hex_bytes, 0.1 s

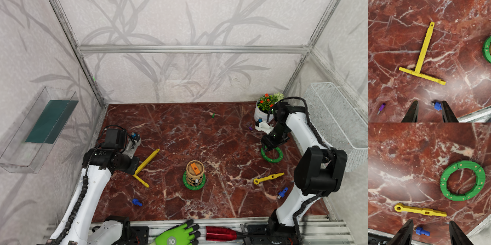R 403 757 464, 0 100 0, 89 0 46, 45. L -203 703 354, 14 91 39, 94 0 -33, 29. Camera 885, 0 78 63, 100 -1 0

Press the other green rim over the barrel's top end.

7FD81F8488017FE7E386D800800800800800800B03
